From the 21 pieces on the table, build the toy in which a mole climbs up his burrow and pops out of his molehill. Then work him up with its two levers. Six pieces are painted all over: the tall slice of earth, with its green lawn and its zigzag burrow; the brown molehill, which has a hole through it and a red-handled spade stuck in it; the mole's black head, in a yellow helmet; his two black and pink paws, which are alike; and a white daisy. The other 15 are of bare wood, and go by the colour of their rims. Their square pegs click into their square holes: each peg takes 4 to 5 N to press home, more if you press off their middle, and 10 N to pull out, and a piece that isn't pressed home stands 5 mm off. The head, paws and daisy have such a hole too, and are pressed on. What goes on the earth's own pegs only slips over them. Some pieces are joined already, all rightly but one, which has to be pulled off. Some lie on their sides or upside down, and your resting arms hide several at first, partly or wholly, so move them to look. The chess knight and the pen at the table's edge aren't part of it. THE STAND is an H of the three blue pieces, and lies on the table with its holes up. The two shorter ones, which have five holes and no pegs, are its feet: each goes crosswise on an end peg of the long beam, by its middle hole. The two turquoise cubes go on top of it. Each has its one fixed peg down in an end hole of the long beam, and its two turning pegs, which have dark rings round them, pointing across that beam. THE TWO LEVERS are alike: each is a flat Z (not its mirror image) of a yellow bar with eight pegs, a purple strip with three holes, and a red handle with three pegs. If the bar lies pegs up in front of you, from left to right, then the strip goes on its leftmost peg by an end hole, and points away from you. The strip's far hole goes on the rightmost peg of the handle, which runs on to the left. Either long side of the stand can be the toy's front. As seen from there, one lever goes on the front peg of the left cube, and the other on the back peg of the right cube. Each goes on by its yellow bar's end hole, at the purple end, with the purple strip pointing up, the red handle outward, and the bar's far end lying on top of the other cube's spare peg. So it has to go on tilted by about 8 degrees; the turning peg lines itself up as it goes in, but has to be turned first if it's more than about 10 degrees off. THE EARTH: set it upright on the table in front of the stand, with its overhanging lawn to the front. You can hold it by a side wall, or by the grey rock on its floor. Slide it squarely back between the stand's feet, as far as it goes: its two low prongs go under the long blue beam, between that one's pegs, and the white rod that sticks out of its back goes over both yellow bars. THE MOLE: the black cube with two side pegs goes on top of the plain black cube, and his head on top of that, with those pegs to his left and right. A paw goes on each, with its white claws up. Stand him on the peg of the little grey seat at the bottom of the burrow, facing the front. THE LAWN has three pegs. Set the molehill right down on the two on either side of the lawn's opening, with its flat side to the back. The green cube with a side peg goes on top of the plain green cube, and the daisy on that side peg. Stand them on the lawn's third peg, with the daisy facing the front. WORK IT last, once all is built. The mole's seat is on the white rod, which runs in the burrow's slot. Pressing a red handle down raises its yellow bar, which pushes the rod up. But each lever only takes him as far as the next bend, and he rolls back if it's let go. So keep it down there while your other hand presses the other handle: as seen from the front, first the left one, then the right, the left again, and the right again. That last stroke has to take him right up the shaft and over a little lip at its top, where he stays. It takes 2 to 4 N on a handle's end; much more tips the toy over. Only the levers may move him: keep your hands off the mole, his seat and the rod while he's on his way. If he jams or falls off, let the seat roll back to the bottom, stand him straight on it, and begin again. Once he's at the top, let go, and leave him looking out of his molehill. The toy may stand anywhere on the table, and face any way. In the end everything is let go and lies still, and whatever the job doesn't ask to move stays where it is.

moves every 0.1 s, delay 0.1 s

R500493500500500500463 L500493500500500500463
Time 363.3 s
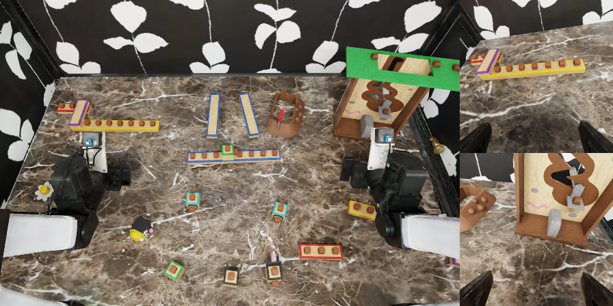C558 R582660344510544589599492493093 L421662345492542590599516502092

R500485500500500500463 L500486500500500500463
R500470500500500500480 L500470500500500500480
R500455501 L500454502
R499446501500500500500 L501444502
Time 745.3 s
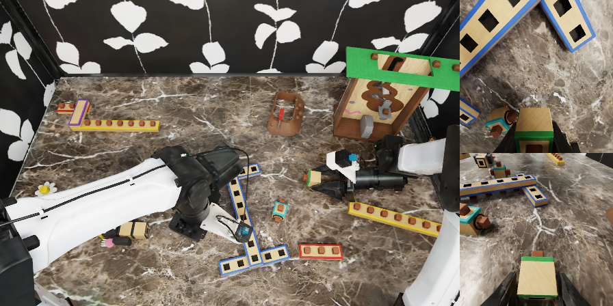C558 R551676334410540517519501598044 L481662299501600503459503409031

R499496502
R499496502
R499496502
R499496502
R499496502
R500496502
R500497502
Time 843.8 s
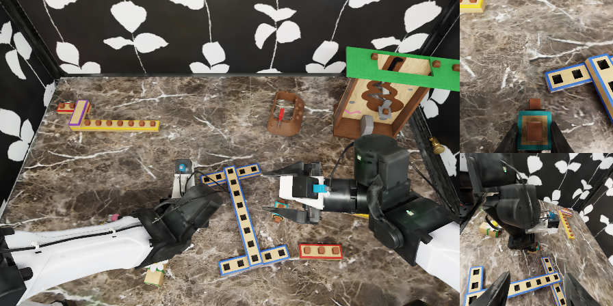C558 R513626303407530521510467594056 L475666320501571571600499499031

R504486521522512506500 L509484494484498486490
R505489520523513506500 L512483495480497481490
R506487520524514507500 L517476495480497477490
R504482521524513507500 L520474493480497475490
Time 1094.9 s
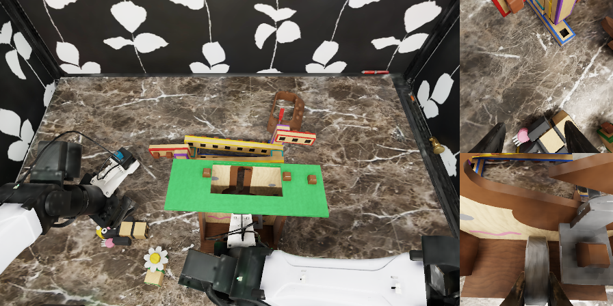C558 R501666293500578563600503496022 L439659313530587539579500438063

R489494513509502497490
R493491512509502498490
R497491513509502498490
R500492512509502499490
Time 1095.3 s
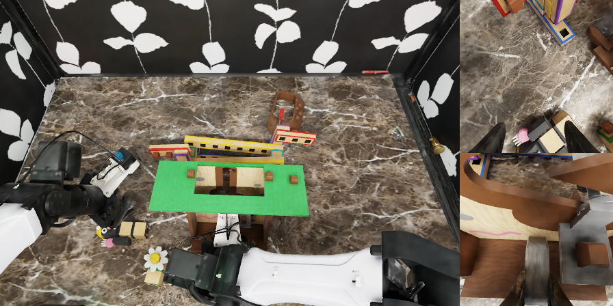C558 R497669294502577563600500496022 L439659313530587539579500438063

R502495513508502499490
R502496511507501499490
R503498510507501499490
R504500510506501499490
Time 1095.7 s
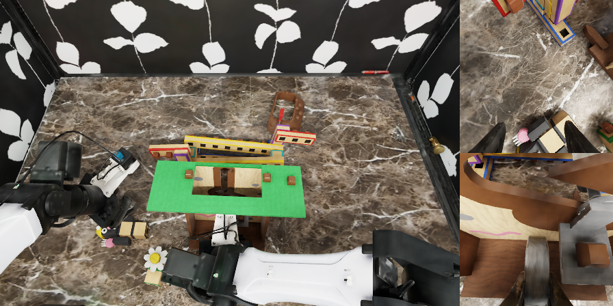C558 R496669296502576565600501495022 L439659313530587539579500438063

R505502510505501498490
R507502508504501498490
R508501506504500497490
R509501503503500497490
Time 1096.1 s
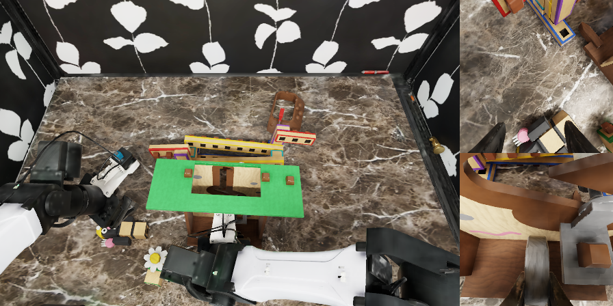C558 R495670298501574567600503495022 L439659313530587539579500438063

R509500502503500497490
R509500502502501497490
R509500502502501497490
R509500502502501497490
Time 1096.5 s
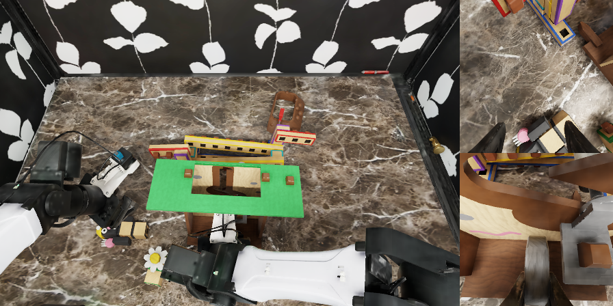C558 R495670298501574568600503495022 L439659313530587539579500438063

R509500502502501497490
R509500502502501497490
R509500502502501497490
R509500502502501497490
R509500502502501497490
R507499502502501497490
R506498501
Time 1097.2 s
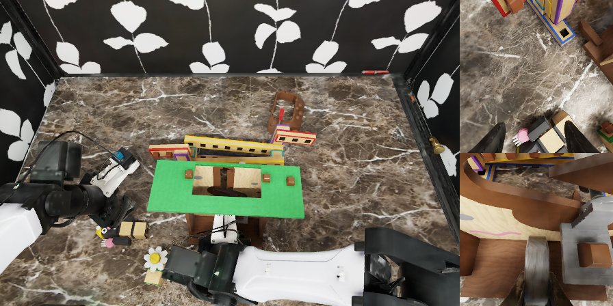C558 R495670298501573568600502495022 L439659313530587539579500438063

R505498501
R504498501
R504498501
R504498501
R504498501
R504498501
R504498501
R504498501
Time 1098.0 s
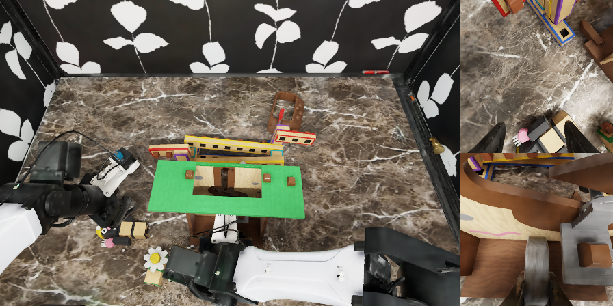C558 R496671298502573568600501495022 L439659313530587539579500438063

R502498501
R501497501
R500497501
R500497501
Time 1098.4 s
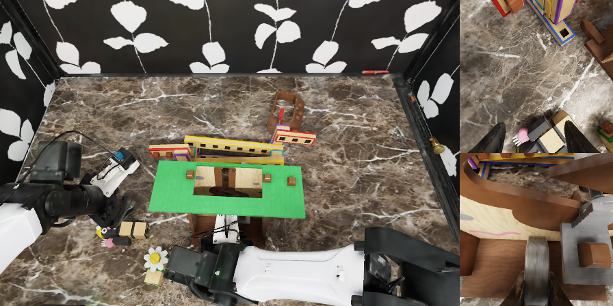C558 R497671298503573568600500495022 L439659313530587539579500438063

R499497501
R499497501
R499497501
R499497501
R499497501
R499497501
R500499507
R502502513
R502503517
R501503518
R498503514
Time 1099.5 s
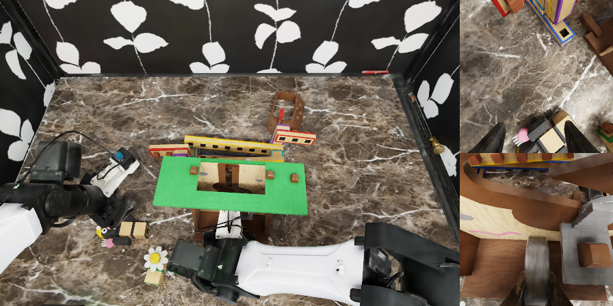C558 R498671301505572569600500493022 L439659313530587539579500438063

R496503511
R495503509500497500490
R495503509499497500490
R495503508
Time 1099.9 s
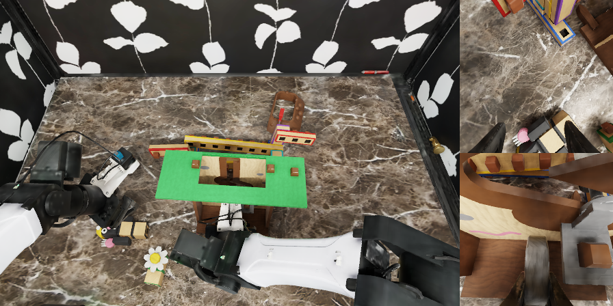C558 R499671305506571570600499493022 L439659313530587539579500438063

R495503507
R495503506498497501490
R494503504498497501490
R494503502498498501490
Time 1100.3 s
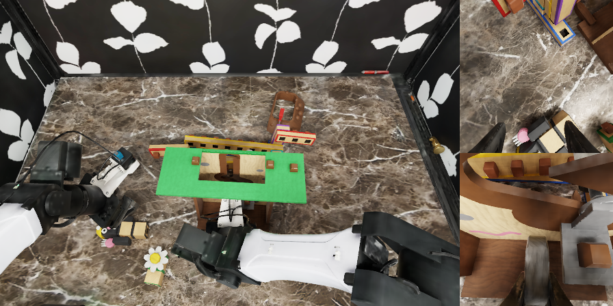C558 R499672307506571570600498493022 L439659313530587539579500438063

R494503501498498501490
R494503500498498502490
R494503500498498502490
R494503500498498501490
R494503500498498501490
R494503500498498502490
R494503500498498502490
R494503500498498501490
R494503500498498501490
R494503500498498502490
R494503500498498501490
R493503501498498502490
R492503502498498502490
R493503503498498502490
R493502503498498502490
R493502503498498502490
R493502502498498502490
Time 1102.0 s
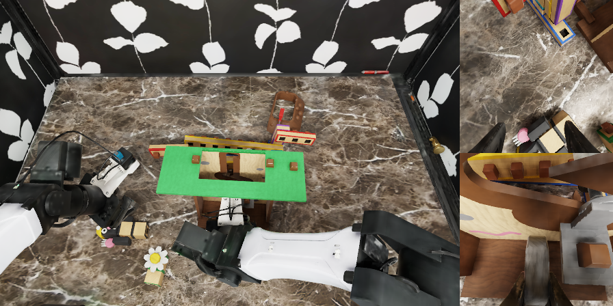C558 R499672308506571570600498493022 L439659313530587539579500438063

R493502502498498501490
R493502502498498502490
R493502501498498501490
R493502501498498501490
R493502501498498501490
R493502501498498502490
R493502501498498501490
R493502501498498501490
R493502501498498502490
R493502501498498502490
R493502501498498502490
R494502501498498502490
R493503502498498502490
R493504502498498502490
R494503501
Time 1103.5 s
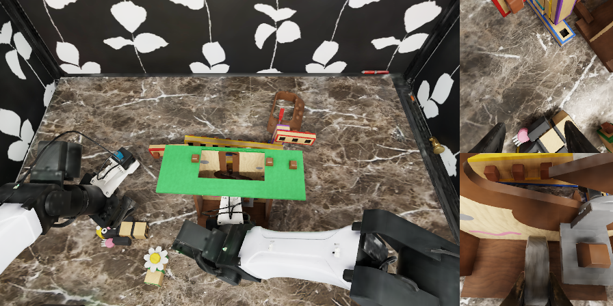C558 R499672309506571571600499493022 L439659313530587539579500438063

R495502501
R495502500
R495502500
R495502500
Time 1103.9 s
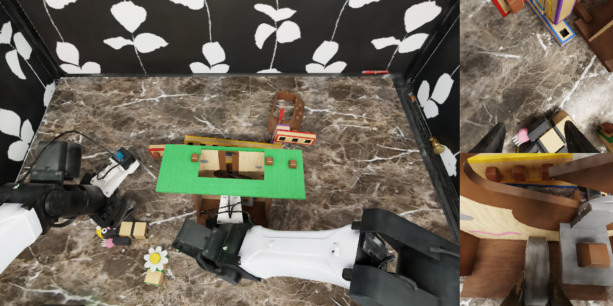C558 R499672309505571571600499494022 L439659313530587539579500438063

R495502500
R495502500
R495502499
R496502499
R497502498
R497501498
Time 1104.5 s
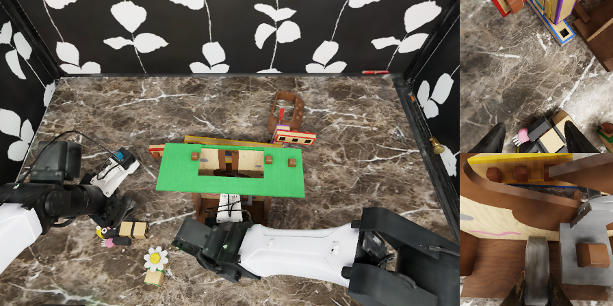C558 R498672310505571570600500494022 L439659313530587539579500438063

R497502497
R498501497
R498502497
R498501497
R498501497
R498502497
R498502497
R498501504
R498501511
R499501517
R500501519
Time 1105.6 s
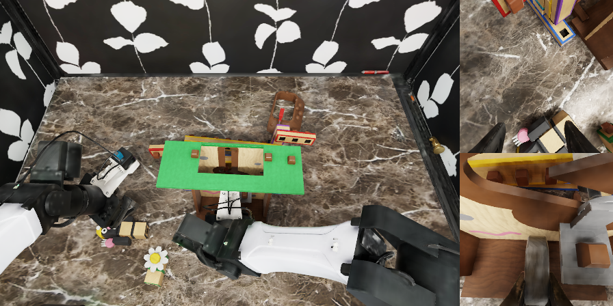C558 R498672312504571570600500494022 L439659313530587539579500438063

R499501518
R498501515
R499501513
R499501510
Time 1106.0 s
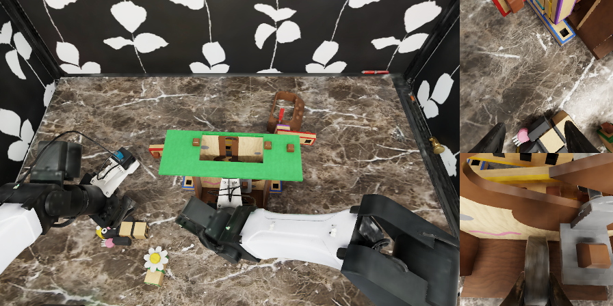C558 R499672318504571570600500494022 L439659313530587539579500438063

R499501508
R499501508
R499501508
R499501507
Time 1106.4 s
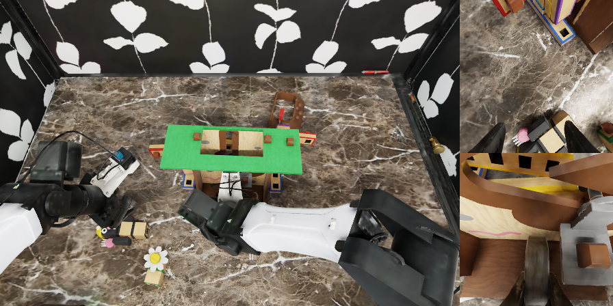C558 R499672321504571570600500494022 L439659313530587539579500438063

R499501506
R498501504
R498501503
R498501503
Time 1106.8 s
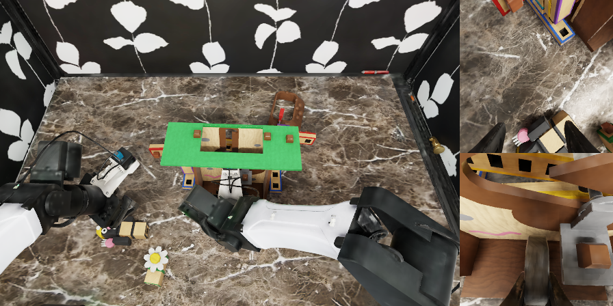C558 R499672322504571570600499495022 L439659313530587539579500438063

R499501502
R499501502
R499501502
R499501502
R499501502
R499501502
R499501501
hold
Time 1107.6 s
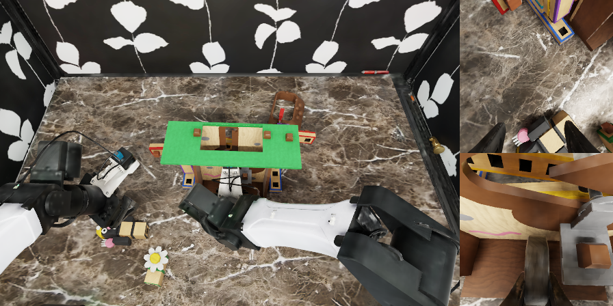C558 R499672323504572570600499495022 L439659313530587539579500438063

hold
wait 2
R500500500499501500514 L500500500499497499494
R500499500500501500514 L500500499498494498494
R500499500500501500513 L500499498496488497500
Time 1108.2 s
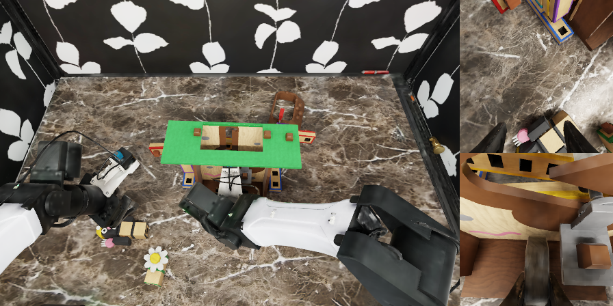C558 R499672324504572570600500495028 L439659313530587539579500439059

R501500496 L499499497495484497500
R500501494 L499499495493479497500
R500501494 L498498494492476497500
R500500485 L498497493491473497500
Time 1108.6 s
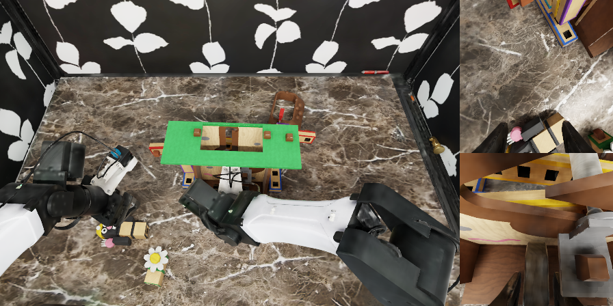C558 R499671325504571570600500494034 L440659313529588539586494450058

R499499477 L497496494490471497500
R500497463 L496495495491472497500
R501495451 L495496495491472497500
R506494454 L494498494492477498500
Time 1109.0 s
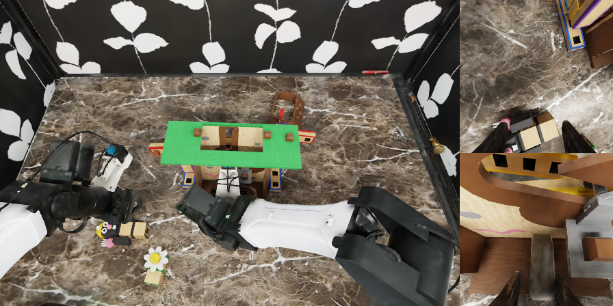C558 R497672320503572569600501494034 L441658311523590537595486473058

R515489456501500499500 L495498494493479499500
R524486457502499500500 L495498494493479499500
R528486459503498500500 L496498495493481499500
R534486464505496501500 L496498494493479499500
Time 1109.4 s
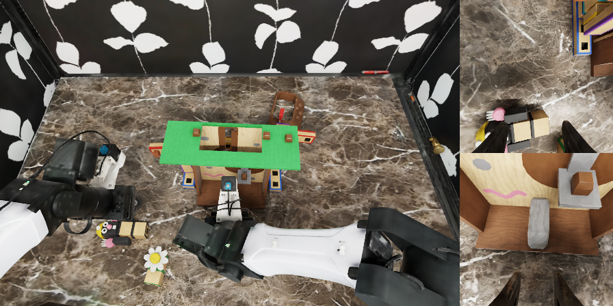C558 R498671308501572569600501497034 L441658310520592535598482492058

R539488471506494501500 L496499494492478499500
R539490478506494501500 L496500494492480499500
R537488491507493502500 L494500494492480499500
R536487500508491503500 L494500493491479500500
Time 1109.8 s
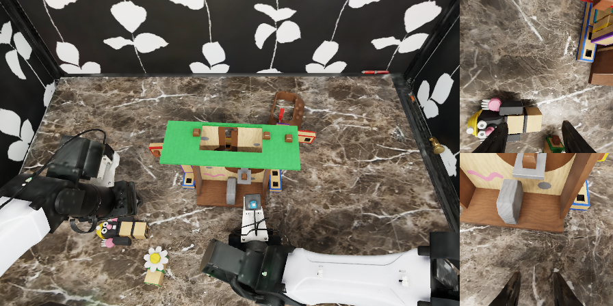C558 R510669299497571571600502503034 L441657309518593532597478510058

R535490503507491502500 L495500493492481500500
R535490507507490502500 L496500493492480500500
R532491507507488503500 L495500492491479500500
R527494504505488502500 L495500493492481500500
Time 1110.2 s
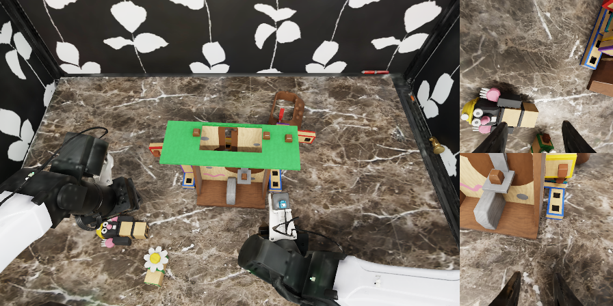C558 R523666302491565575600504509034 L442657308516595529593476528058

R527494504505487502500 L494500493492480500500
R525493505505485502500 L494500491491478500500
R522497502504487502500 L495500492492481501500
R520497501504485502500 L495500492491480500500
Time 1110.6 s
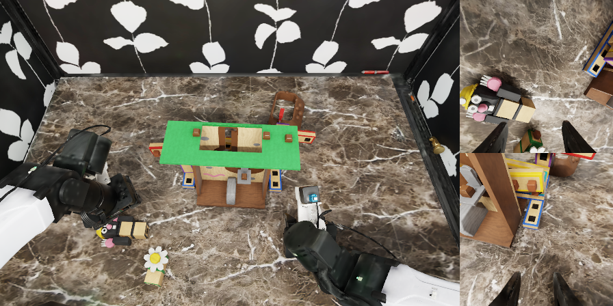C558 R535663306485561578599506514035 L442656308514596525585476546058

R518498501504484501500 L495500491490477500500
R521498505504484501500 L495500490489475500500
R514496508505482502500 L495500489489473499500
R507495511504480502500 L495500488488472499500
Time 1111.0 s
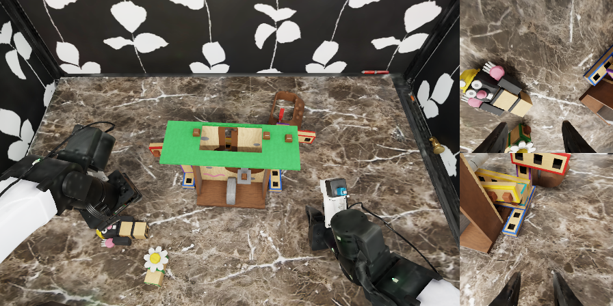C558 R547661310481556580598507519035 L442656307513597520574477564058

R503494512505478502500 L495500487488472499500
R501490515506477503500 L495500487487472499500
R499486518508476504500 L496500486487472498500
R499480523510475505500 L497500486487473498500
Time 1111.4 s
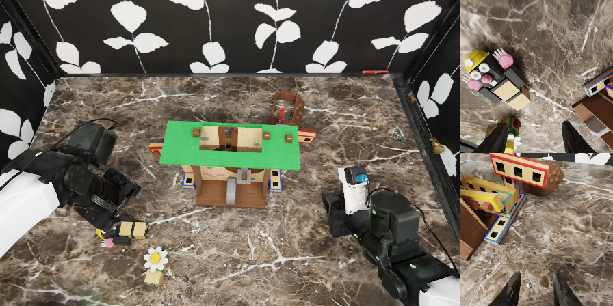C558 R556660317474555580596506527035 L442655306512598515554480582058

R499472528513474506500 L497500486487474498500
R494471522513476506500 L497500487489479499500
R494469522514476506500 L497500487489481499500
R497472522514476505500 L497500487489481499500
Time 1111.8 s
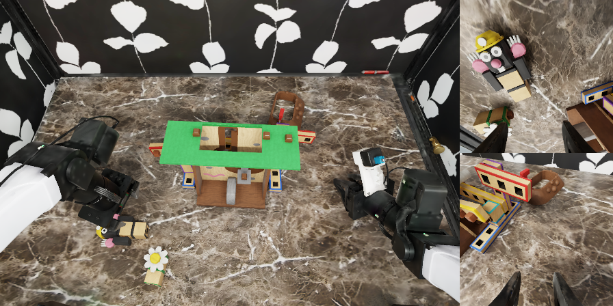C558 R563657326463551578592508539035 L443655305514599510535486593058

R501475523512478505500 L496500487489481499500
R497477527512478505500 L496500487489480499500
R490479530512477506500 L495500486489479499500
R486483525511479505500 L495500487490482499500
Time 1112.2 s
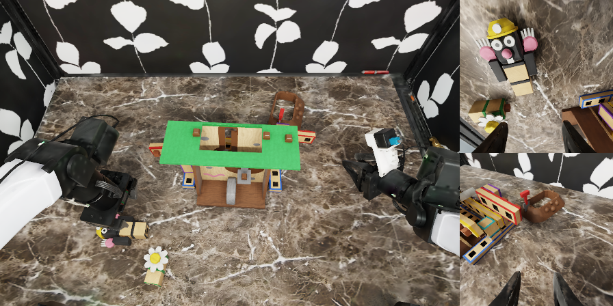C558 R568653337450543576585508552035 L444654304515599506519491598058

R484486526510481505500 L495506488491485500500
R481486528510481505500 L496511489491489500500
R481487531510482506500 L496514489492491501500
R480488531509482506500 L496516489493493501500
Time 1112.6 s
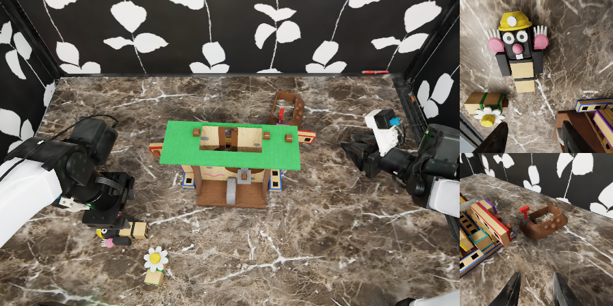C558 R568651349439535571577505563035 L444655303517598504507495600058

R480488526508483506500 L495515489494495502500
R479488522507484505500 L495513490495496502500
R479490515506486505500 L495512491495497502500
R479493510504487504500 L495510490495497502500
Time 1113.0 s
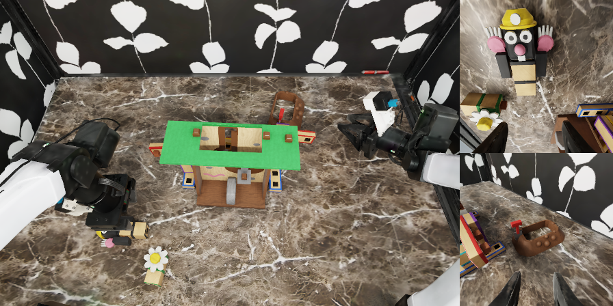C558 R568649361432528567571502571035 L444657303518598504503496600058

R480495507503488504500 L495509490495498502500
R481495505502489504500 L495508489494498502500
R482496502501490504500 L494508489494498502500
R482497500501490504500 L494508488494498502500
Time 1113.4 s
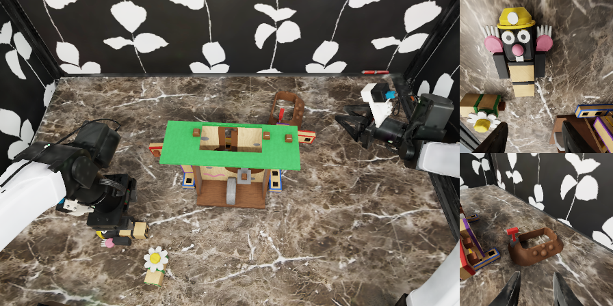C558 R567648367428525564566500575035 L444658304518598504503495600058

R482497499501491503500 L494507488495498502500
R482497499500491503500 L494507488495498502500
R482497500500491503500 L494507488495498503500
R483498499500492503500 L494506489495498503500
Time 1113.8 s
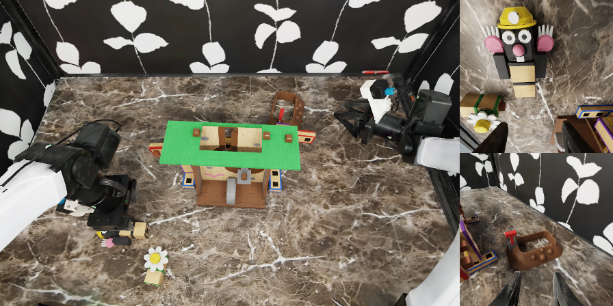C558 R566647369426523563564499577035 L444658303518598504503496600058

R483500495498492504500 L494506489495498502500
R483502492497493504500 L494506489495498502500
R483500491498493503500 L494506489495498503500
R484499492498494503500 L494506489495498503500
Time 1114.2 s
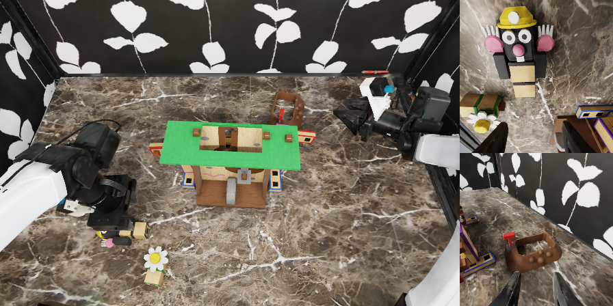C558 R566647371425522562563498578035 L444658303518598504503496600058

R484499492498494503500 L494506489495498503500
R484499492498494503500 L494506489495499502500
R484499492498494503500 L494506489495499502500
R484499492498494503500 L495505489495499502500
R486500493498495503500 L495505490495499502500
R492500494498497502500 L495504490495499502500
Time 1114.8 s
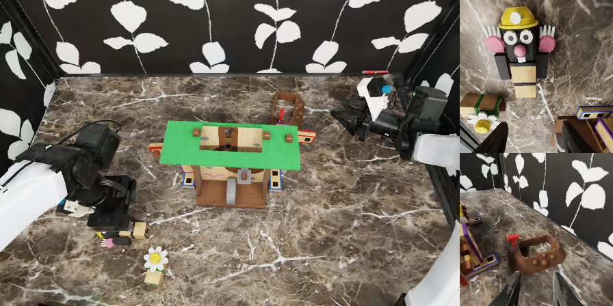C558 R564647370422521559561499580035 L444658303518598503502496600058

R497501496 L495504490495499502500
R499502496 L495505490495499502500
R499501497 L495505490495499502500
R499502497 L495504490495499502500
R499502497 L495504490495499502500
R499502497 L495504490495499502500
R499502497 L494504490495499502500
R499502497 L495505490495499502500
R499502497 L495504491496499502500
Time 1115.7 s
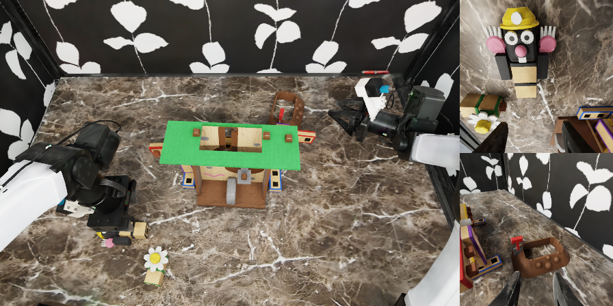C558 R562647369421521558559499581035 L444659303518598503502497600058

R499502497 L496504491496499502500
R499502497 L496504491496499502500
R500501498 L496504491496499502500
R500499499 L496504491496499502500
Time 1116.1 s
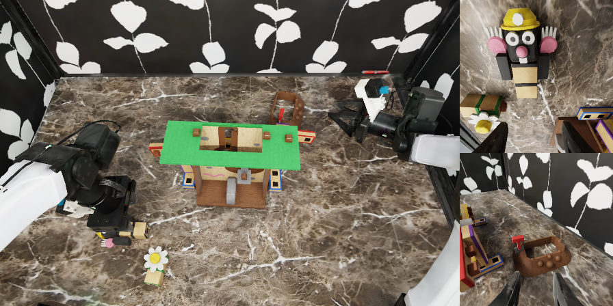C558 R562647369421521558559501581035 L444659303518598503502497600058

L496504491496499502500
R500498500 L496503492497499502500
R500498500 L497502495
R500498500 L497501498
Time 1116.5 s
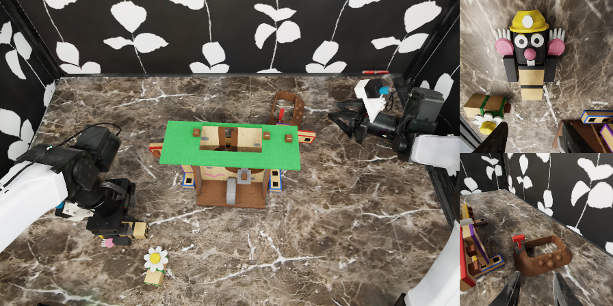C558 R562648369421521558559501581035 L444660301517598500501500600058

R500498500 L498500500
R500498500 L498500500
R500498500 L498500500
R500498500 L498499500
R500498500 L498500500
R500498500 L498500500
R500498500 L498500500
R500498500 L498500500
R500498500 L498500500
R500498500 L498500500
R500498500
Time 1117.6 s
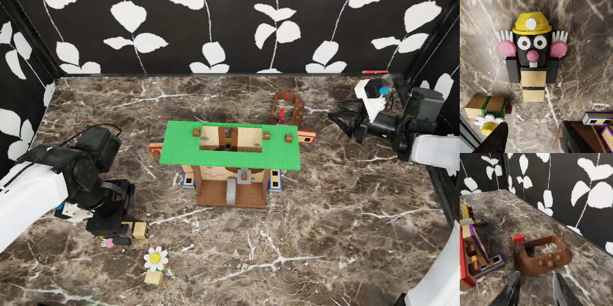C558 R562648369421521558559501581035 L443660301517599500501500600058

R500498500
R500498500
R500498500 L500506499
L501513499
L501520500
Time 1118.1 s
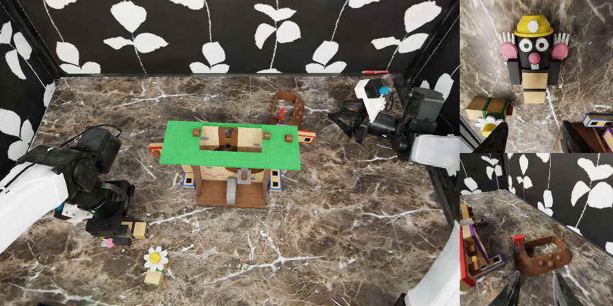C558 R562647369421521558559501581035 L443661300516599498501501600058

L503522504502499500500
L504518507503499500500
L504516509504499499500
L504514511505500499500
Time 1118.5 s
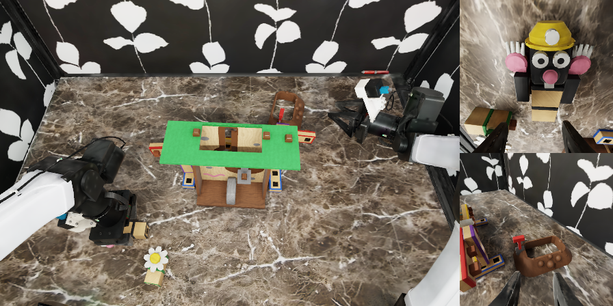C558 R562647369421521558559501581035 L442667298515599496499504600058

L505513510504500499500
L505510509503500499500
L505509509503500499500
L505509507503501499500
